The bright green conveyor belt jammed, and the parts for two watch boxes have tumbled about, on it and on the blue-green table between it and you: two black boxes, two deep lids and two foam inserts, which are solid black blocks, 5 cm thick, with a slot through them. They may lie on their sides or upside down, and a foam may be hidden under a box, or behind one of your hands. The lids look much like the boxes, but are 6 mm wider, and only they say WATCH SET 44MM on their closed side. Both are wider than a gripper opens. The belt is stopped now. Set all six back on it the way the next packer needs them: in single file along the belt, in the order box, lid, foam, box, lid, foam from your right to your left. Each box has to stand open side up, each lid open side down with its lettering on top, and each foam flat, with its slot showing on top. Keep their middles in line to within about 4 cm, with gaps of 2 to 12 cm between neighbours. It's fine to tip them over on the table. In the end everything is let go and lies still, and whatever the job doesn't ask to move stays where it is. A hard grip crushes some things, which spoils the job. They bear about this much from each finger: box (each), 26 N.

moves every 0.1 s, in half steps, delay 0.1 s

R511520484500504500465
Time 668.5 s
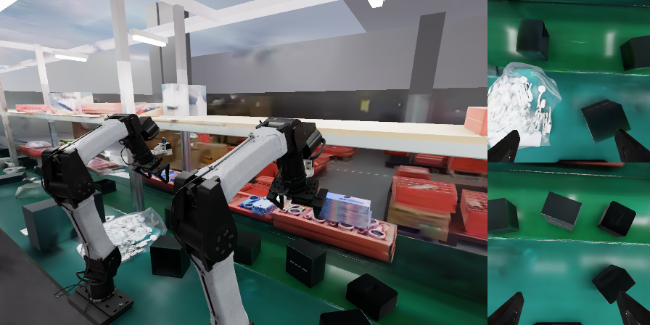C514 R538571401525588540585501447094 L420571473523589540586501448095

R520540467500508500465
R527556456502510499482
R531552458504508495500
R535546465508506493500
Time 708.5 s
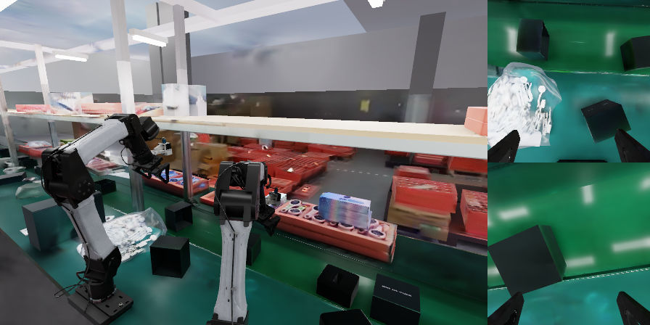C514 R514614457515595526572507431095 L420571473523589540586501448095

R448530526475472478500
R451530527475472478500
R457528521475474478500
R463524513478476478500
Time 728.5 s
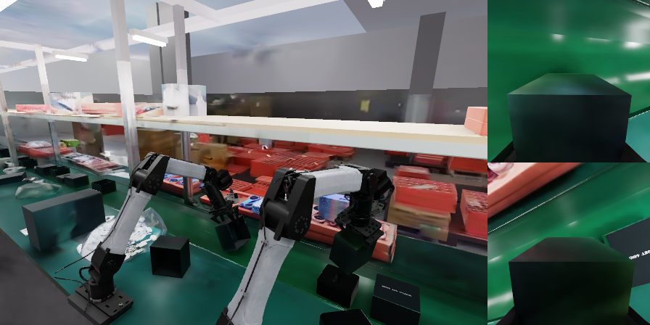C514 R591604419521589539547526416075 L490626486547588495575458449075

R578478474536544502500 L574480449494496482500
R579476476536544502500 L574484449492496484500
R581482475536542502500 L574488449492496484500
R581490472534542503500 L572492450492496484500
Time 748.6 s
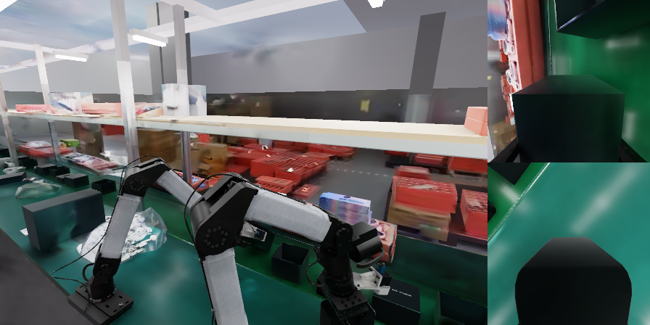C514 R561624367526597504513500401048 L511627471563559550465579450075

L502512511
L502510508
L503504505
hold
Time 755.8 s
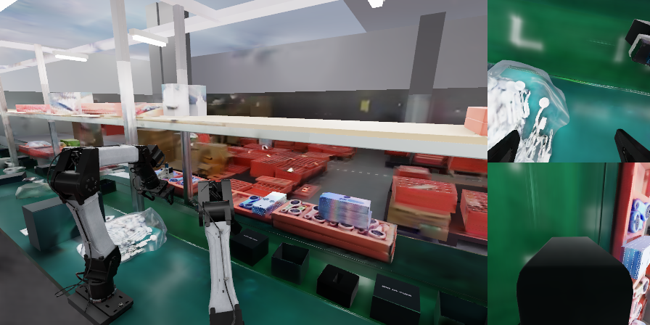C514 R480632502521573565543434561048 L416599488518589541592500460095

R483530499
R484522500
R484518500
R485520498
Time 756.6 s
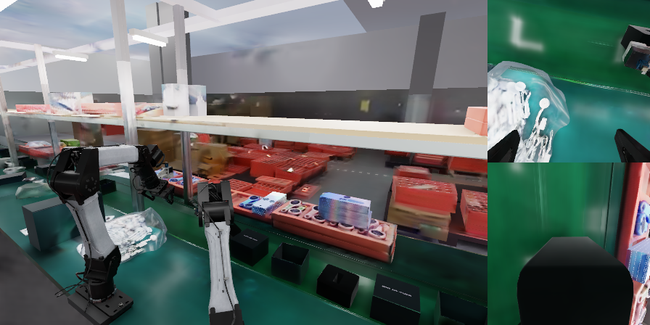C514 R478635502519573565543434562048 L416599489518589542592500460095

R497504499
hold
hold
hold
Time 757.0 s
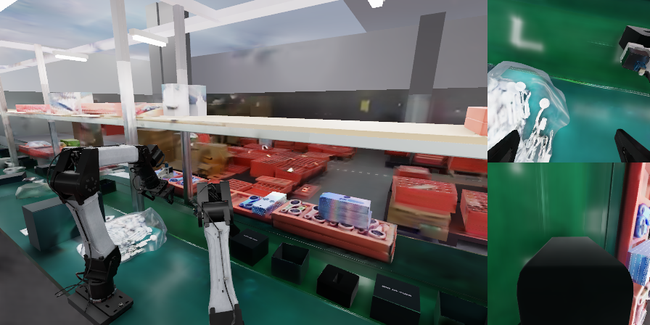C514 R478635502519573566543434561048 L416599489518589542592500460095

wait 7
R500496493497500499540
R499492487497500499540
R496490481499498498529
R494484478500498500508
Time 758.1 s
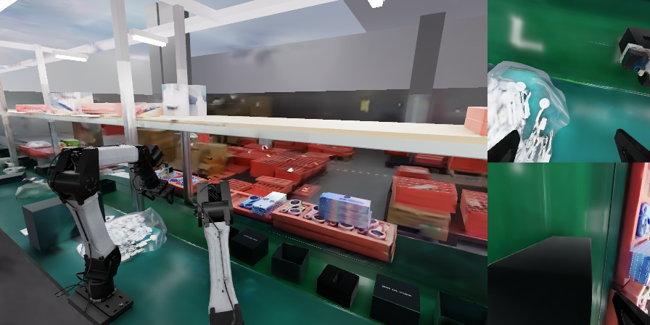C514 R478638501519574564543435563090 L416599489518589542592500460095

R491480477
R488466484510500501500
R486464488514500503500
R483474482513500502500
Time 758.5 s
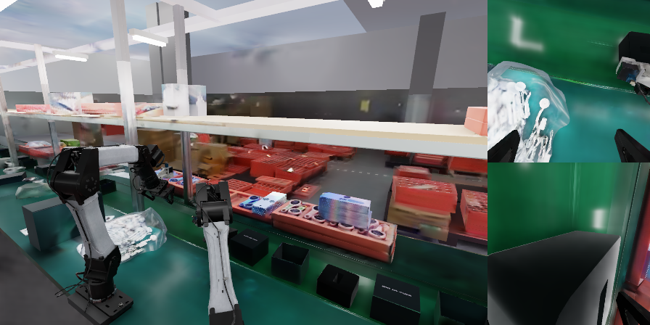C514 R477642496519576562542436565094 L416599489518589542592500460095

R483482480510500501500
R483492475507500500500
R484490473
R483488468
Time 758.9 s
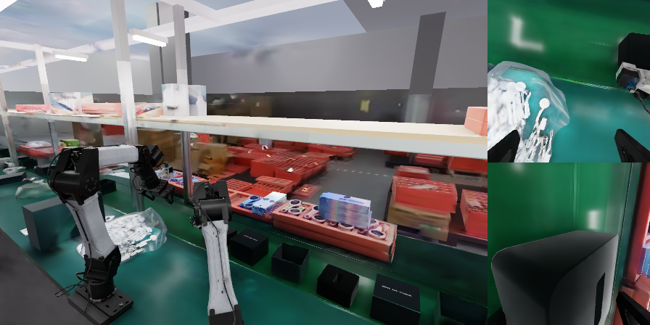C514 R476642494520572566542433560094 L416599489518589542592500460095

R484482461
R483474456
R483458445
R483444436
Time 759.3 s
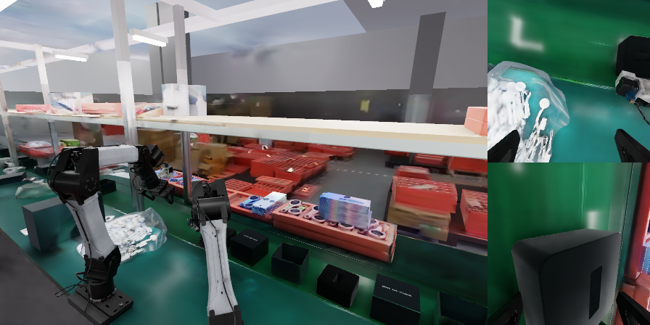C514 R473642489520573565542433562093 L416599489518589542592500460095

R491430431499506505500
R498418431503512510500
R520420432506524518500
R538422435507534524500
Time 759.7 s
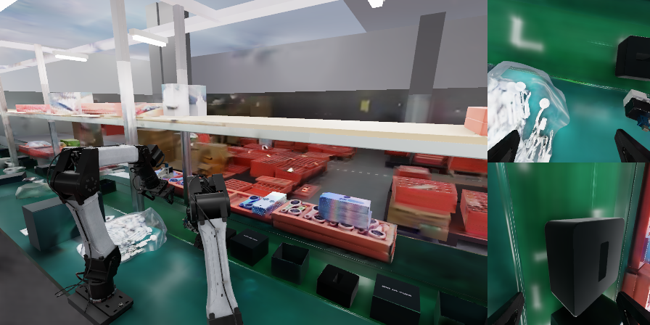C514 R472636477519576563546437562094 L416599489518589542592500460095

R553422440507542528500
R558422442509546530500
R566426439510550532500
R569430436508550533500
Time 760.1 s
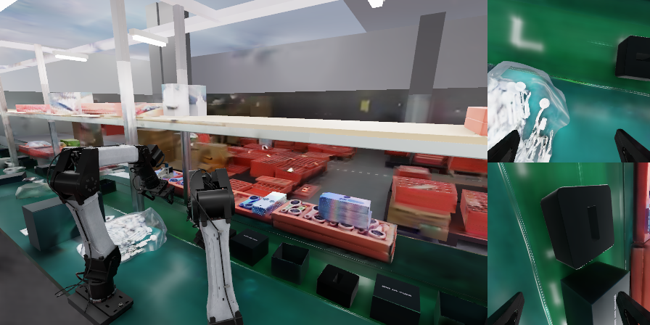C514 R478628468522577559565443550094 L416599489518589542592500460095

R566432435508550533500
R563434434508550533500
R562436433508550533500
R563438430506548534500
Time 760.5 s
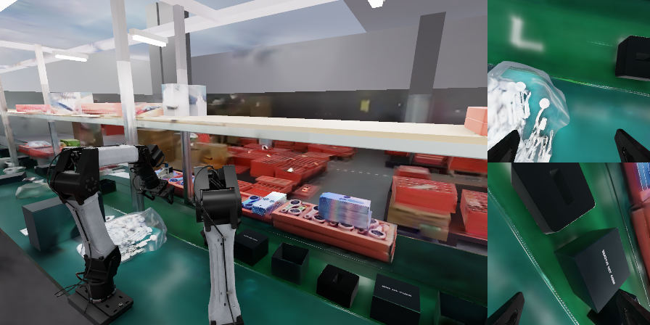C514 R487621459524580555583454531094 L416599489518589542592500460095

R562440428506548534500
R562442428506548534500
R558444426506548534500
R557446424503548533500
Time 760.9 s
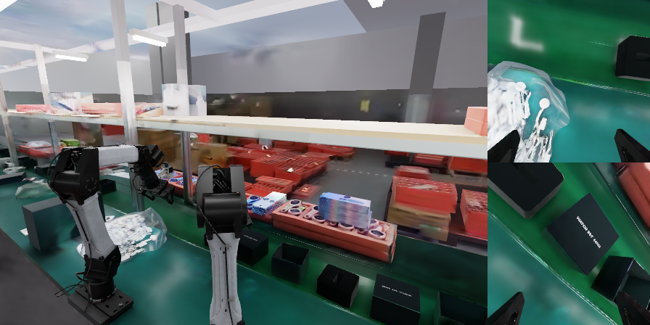C514 R497614450524582551594468508094 L416599489518589542592500460095

R555446425503548533500
R554446423503548533500
R537456445504532523500
R531454451506530522500
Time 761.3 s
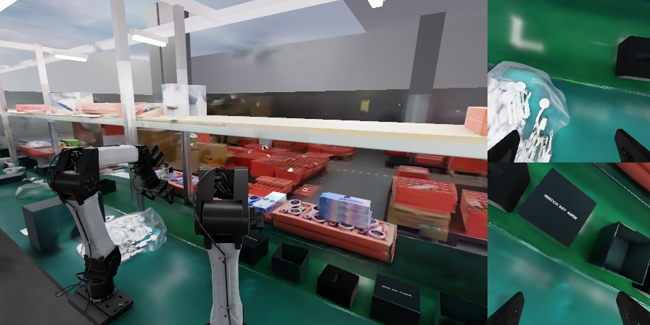C514 R506609440523586545597481485094 L416599489518589542592500460095

R529454455507528519500
R532450455507528519500
R525450468510520513500
R520450474511516510500
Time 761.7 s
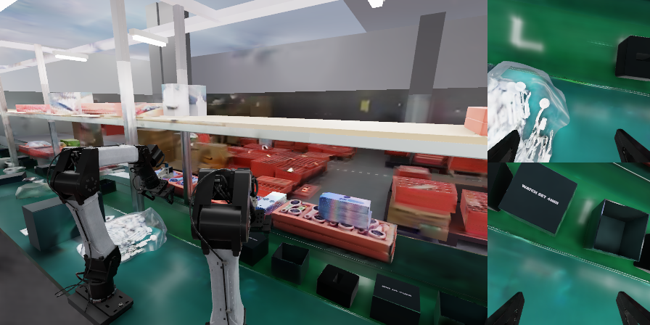C514 R510607434521589541595490472094 L416599489518589542592500460095

R516456476511514510500
R519456477510516508500
R520454479510514508500
R518454483510512506500
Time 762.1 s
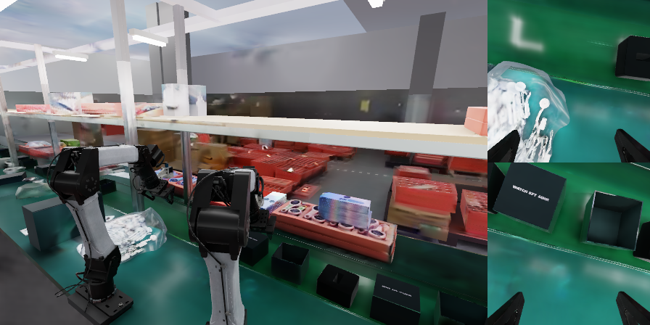C514 R512606431520590540594495466094 L416599489518589542592500460095

R518456483510512506500
R515456482509510504500
R515456482509510504500
R512458486511508503500
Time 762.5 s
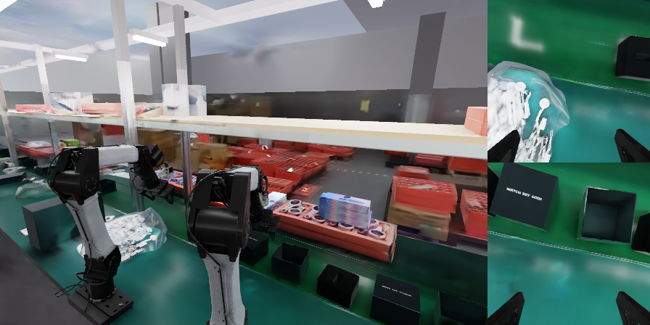C514 R514604429518590539592498461094 L416599489518589542592500460095

R510462489510506501500
R507464491511502498500
R506464494511502498500
R507464496511502498500
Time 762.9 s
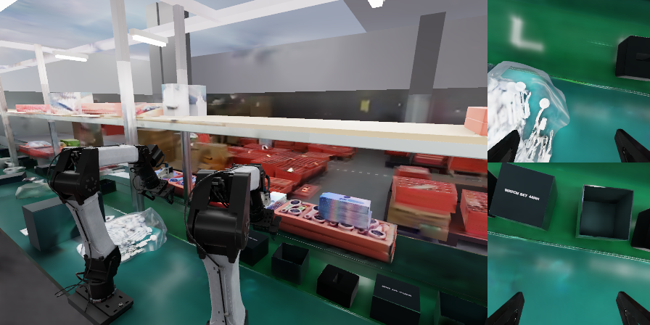C514 R514604429518591539591499459094 L416599489518589542592500460095

R507464496510502497500
R505468497508502498500
R503480498
R503494498
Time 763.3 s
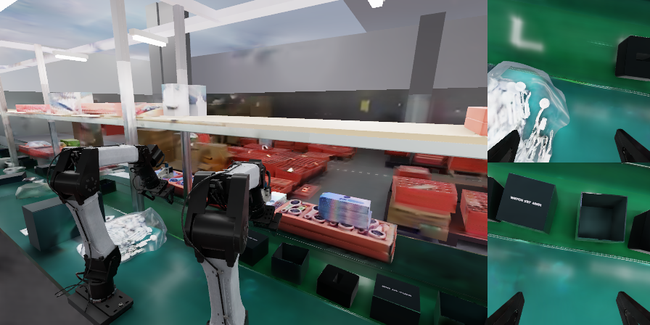C514 R514599428519588543591501459094 L416599489518589542592500460095

R502504499
R502504499
hold
hold
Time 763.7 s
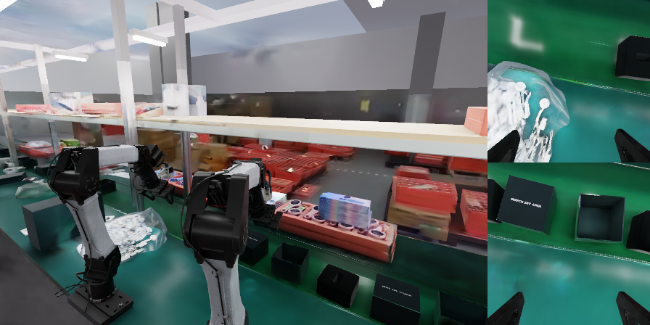C514 R515599428519589542591500458094 L416599489518589542592500460095

hold
hold
hold
hold
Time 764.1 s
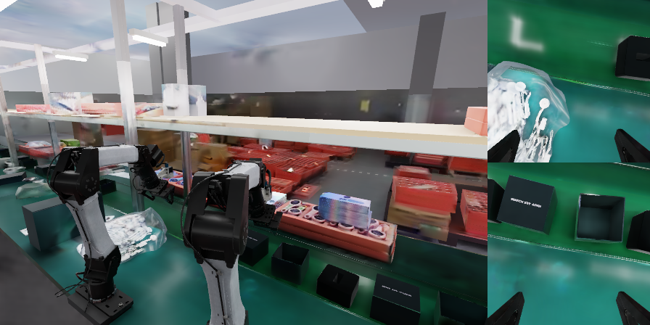C514 R515599428519589542591500458094 L416599489518589542592500460095

hold
hold
hold
hold
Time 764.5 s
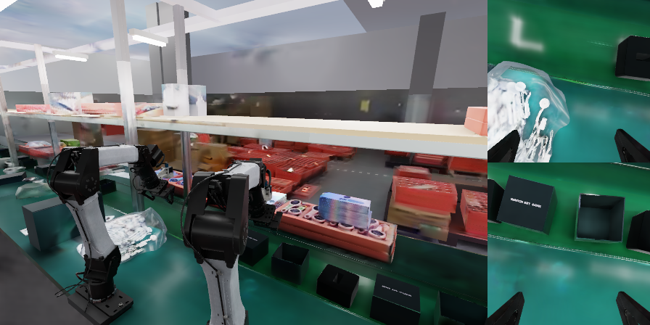C514 R515599428519589542591500458094 L416599489518589542592500460095

hold
hold
hold
hold
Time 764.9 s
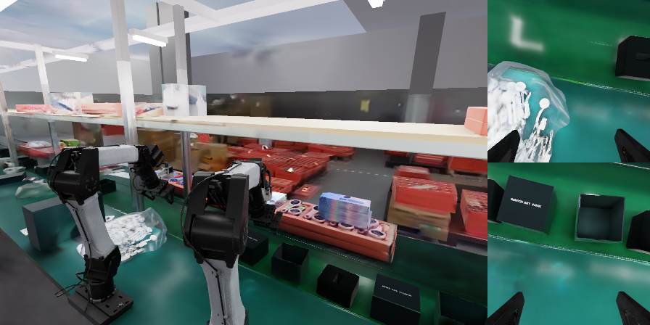C514 R515599428519589542591500458094 L416599489518589542592500460095

done
